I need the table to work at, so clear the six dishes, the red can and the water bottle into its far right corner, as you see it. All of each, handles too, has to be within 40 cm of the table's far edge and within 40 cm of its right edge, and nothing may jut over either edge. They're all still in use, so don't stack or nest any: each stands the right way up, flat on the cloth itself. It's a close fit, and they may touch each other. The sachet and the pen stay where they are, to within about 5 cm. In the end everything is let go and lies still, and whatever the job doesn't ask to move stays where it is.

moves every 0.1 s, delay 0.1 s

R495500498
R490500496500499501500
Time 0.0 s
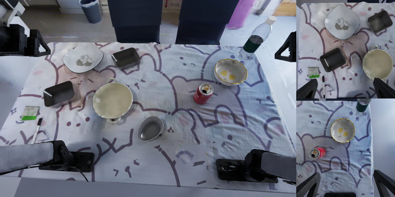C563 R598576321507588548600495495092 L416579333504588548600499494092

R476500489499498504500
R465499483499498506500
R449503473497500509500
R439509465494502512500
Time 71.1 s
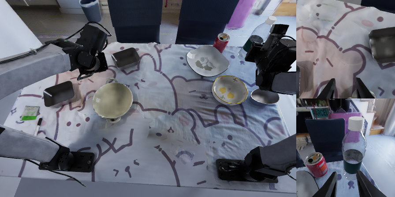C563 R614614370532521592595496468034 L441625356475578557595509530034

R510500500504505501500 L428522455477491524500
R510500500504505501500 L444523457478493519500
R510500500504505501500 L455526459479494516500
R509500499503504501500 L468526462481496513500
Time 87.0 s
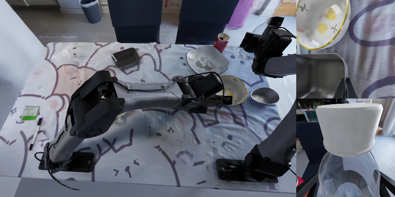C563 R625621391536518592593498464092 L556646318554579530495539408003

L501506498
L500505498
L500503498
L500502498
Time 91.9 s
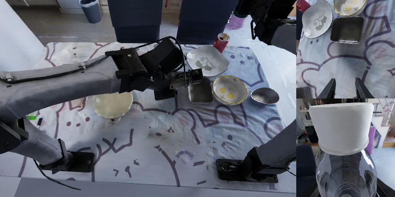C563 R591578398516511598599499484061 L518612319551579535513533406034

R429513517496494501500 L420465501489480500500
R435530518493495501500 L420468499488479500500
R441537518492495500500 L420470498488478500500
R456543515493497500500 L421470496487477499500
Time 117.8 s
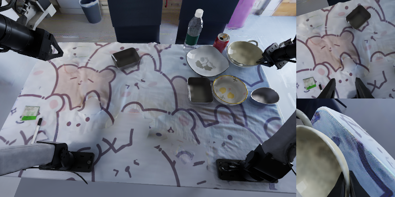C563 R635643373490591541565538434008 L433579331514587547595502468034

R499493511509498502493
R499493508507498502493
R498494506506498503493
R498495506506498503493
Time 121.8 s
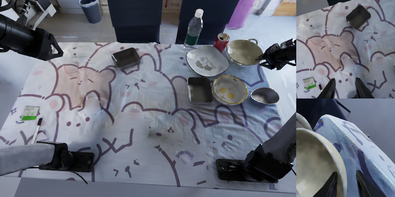C563 R637644374490587548565542436033 L433579331514587547595502468034

R496490499
R497481498499500500500
R500461494500501500500
R502442491500502500500
R500431491
R495431491501501499500
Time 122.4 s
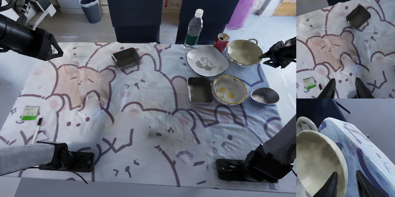C563 R638640373490587548564542436033 L433579331514587547595502468034

R475451485499498499500
R459471480496495500500
R438491471495491500500
R421505466494487500500
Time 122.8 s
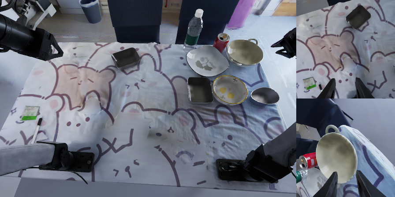C563 R636620370494585553566543438033 L433579331514587547595502468034

R411505477499483498500
R414495495506481494500
R418488509511480492500
R418487514513479492500
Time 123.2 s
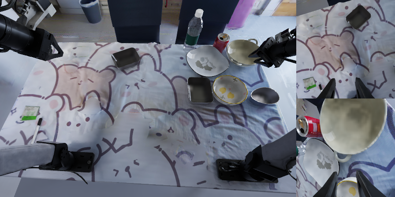C563 R613624361486587547574541447033 L433579331514587547595502468034

R418489515512480493500
R418491514512480494500
R417492515511481495500
R417492515512482496500
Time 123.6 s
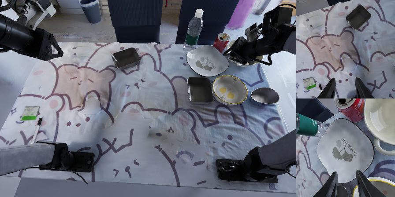C563 R583622365479582553588540473033 L433579331514587547595502468034

R417491516512483496500
R417495516511484497500
R417499517510485498500
R416503521509486499500
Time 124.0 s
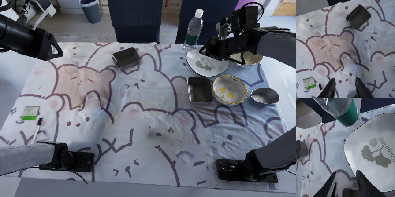C563 R556620368469576557592538498033 L433579331514587547595502468034

R415500526510487499500
R413496528511488500500
R413494530511490501500
R413495530511491502500
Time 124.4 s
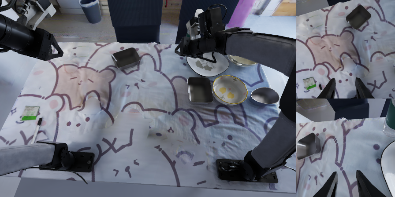C563 R534622373462573557592537515033 L433579331514587547595502468034

R416499535509493502500
R419502539508495502500
R429504541506497502500
R440509538503499501500
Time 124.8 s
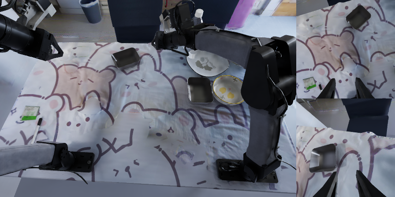C563 R505620386453564561588535531033 L433579331514587547595502468034

R453522526499500500500
R461534514497500499500
R470546499494500497500
R475548491494499497500
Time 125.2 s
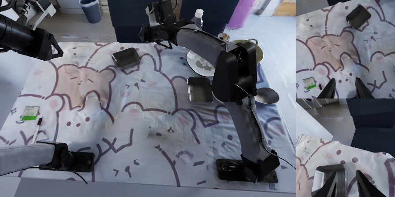C563 R493621398450558565587535535033 L433579331514587547595502468034

R479539488495499498500
R481530490496500499500
R484525492
R485523493
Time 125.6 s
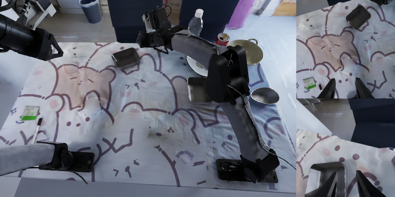C563 R490628397451561562587535535033 L433579331514587547595502468034

R486522493
R486521493
R486521493
R486521493
R486521493
R486521493
R486521493
R486521493
R487518493
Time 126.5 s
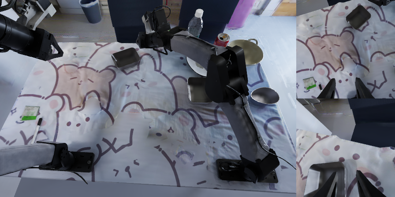C563 R489630397451561562587535535033 L433579331514587547595502468034

R492509496
R497497500
R501492504
R502493504
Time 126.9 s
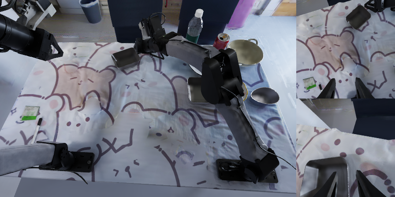C563 R486636395451564560587535534033 L433579331514587547595502468034

R502493504
R502493504
R501493504
R502493504
R502493504
R502493504
R502493503
R501493503
R501493503
R502493503
R499496504503500502512
R496497506504501503512
R493508503503501502506
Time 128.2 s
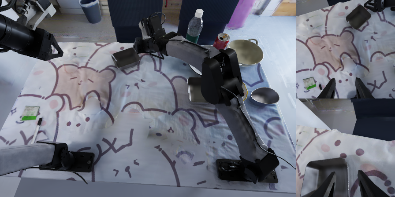C563 R486635395451562561587535534042 L433579331514587547595502468034

R492521499
R491530495
R491532493498499499500
R492524494
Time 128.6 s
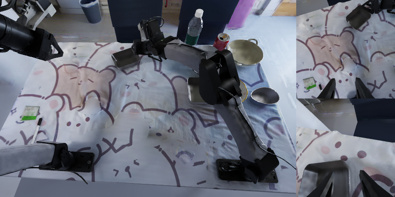C563 R483639395450560563587536534045 L433579331514587547595502468034

R495515496499500499500
R497508497
R498506498
R498506498
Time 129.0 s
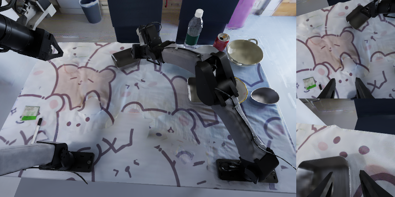C563 R482643394451561562587535534045 L433579331514587547595502468034

R499506498
R499506498
R499505498
R499505498
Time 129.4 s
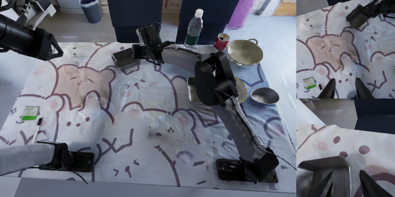C563 R482643394451561562587535534045 L433579331514587547595502468034

R499505498
R499505498
R499505498
R500504498
R500504498
R500504498
R500504498
R500504498
R500503499
R500503499
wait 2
R500501499499499500460
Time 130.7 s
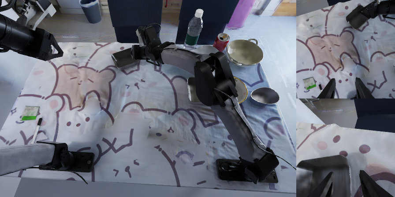C563 R481644394451561562587535534045 L433579331514587547595502468034

R500501499499499500460
R500501499499500500477
hold
hold
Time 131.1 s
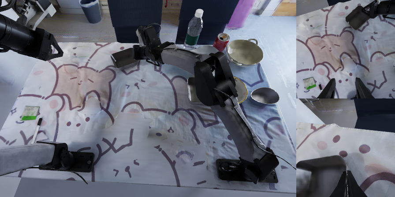C563 R482644394451561562587535534003 L433579331514587547595502468034

hold
R500490500
R500480500
R501447500502500501498
R502415500504500503498
R506396499505501504498
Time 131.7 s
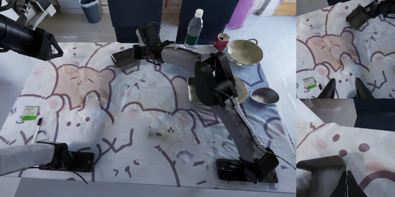C563 R482644394452563561588535533003 L433579331514587547595502468034

R510381498507502505498
R523383496507503505498
R535392494506504504498
R553418485503504503498
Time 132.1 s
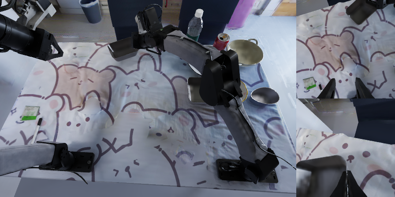C563 R483623393452562562588535533003 L433579331514587547595502468034

R570445479500504502498
R585461478500505502498
R584456485505504505498
R580448487509503507498
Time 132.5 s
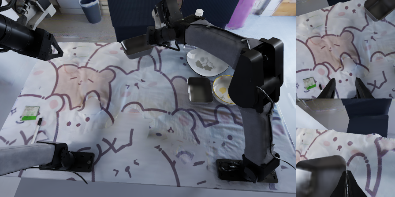C563 R505617385459569560591534524003 L433579331514587547595502468034

R575443486512502507498
R573444484513501507498
R572450483513501506498
R573457483512501505498
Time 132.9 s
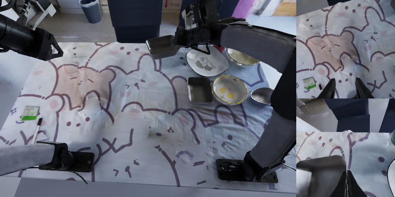C563 R532613379464568563592535515003 L433579331514587547595502468034

R573462482511501504498
R573466482511501503498
R572468481511501502498
R572470480511500502498
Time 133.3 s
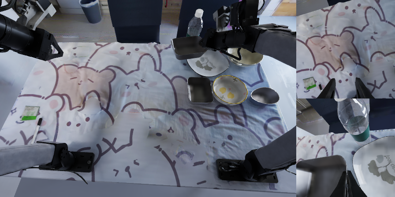C563 R559611373469567568593536507003 L433579331514587547595502468034

R571472480510500501498
R571474480510499501498
R569477478509499500498
R568481475508498500498
